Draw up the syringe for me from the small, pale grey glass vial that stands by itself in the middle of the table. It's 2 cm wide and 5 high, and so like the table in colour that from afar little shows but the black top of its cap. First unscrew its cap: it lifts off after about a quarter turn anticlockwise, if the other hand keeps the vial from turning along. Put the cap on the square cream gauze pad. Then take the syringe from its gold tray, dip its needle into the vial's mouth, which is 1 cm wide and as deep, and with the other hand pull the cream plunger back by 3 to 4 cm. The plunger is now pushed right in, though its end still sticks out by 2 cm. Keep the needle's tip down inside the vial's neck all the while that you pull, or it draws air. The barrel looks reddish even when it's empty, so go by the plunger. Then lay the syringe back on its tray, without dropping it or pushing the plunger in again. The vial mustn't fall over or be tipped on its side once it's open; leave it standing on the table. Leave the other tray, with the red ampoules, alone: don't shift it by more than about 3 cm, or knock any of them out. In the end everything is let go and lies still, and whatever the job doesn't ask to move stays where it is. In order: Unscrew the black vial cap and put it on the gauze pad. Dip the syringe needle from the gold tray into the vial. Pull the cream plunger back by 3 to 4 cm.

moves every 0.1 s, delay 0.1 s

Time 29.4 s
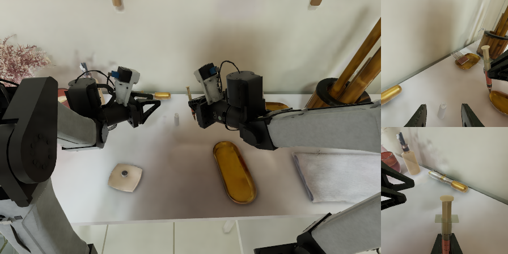C550 R497606363434540564572509569009 L478607362583511555556485419039

R479492515510491506492 L499497502
R474481523516490510492 L500498501
R479482520513492508492
R480485518511492506492
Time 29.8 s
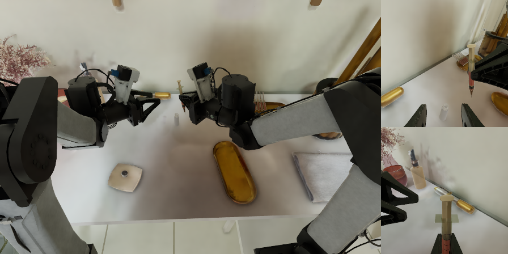C550 R490606369426525562565504576009 L477606363582511556557486419039

R480480519513493507492
R482479519512494507492
R487493512508495504492
R491500509506496503492 L500498499
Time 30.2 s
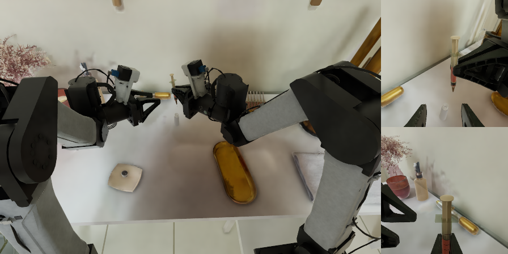C550 R485603374421513560561500580009 L478607363582511556557485419039

R493501508505497503492 L500498499
R496502505502498501492
R497499503
R498497503
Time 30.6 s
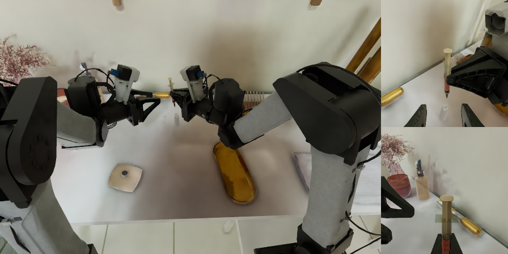C550 R484607375420511558559499581009 L478606363582511556557486419039

R499500502501500501492
R499503501
R500504500500500500492
R500504500
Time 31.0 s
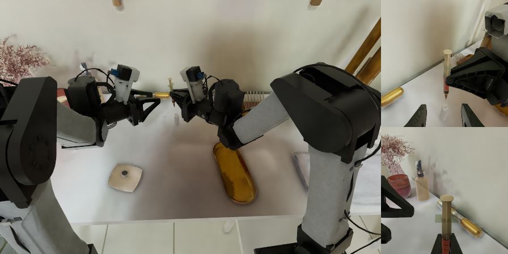C550 R483607375419510558559499581009 L478606363582511556557486419039

R500504500
hold
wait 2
R500502500
R501504500
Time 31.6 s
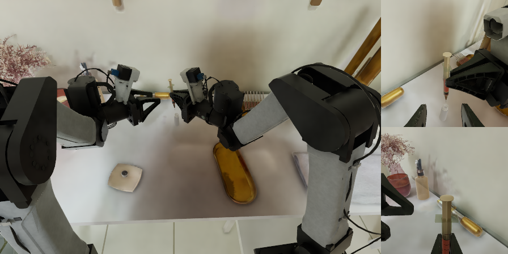C550 R483608375419510558559499581009 L478606363582511556557486419039

R502506499
R502508500
R502507500
R502507500
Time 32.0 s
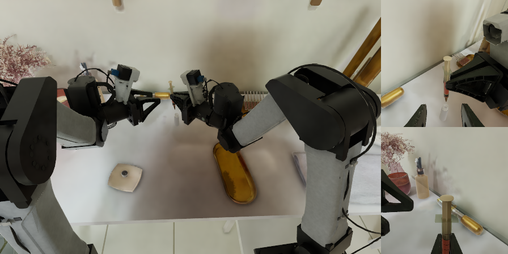C550 R484610375420510558559499581009 L478606363582511556557486419039

R502506500
R501505500
R501505501
R501502501
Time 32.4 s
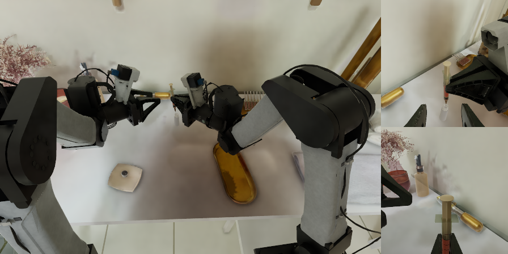C550 R484612375420511559559499581009 L478606363582511556557486419040

hold
hold
hold
R501500500 L503499502500500500490
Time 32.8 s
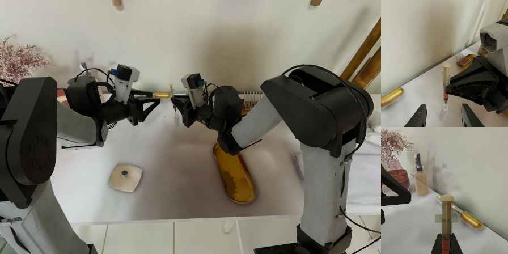C550 R484613375420511559559499581009 L478606363582511556557486419040

L505498504500500500490
R501503500 L511495508500500500495
R501505500 L515492513
R501507500 L517490518
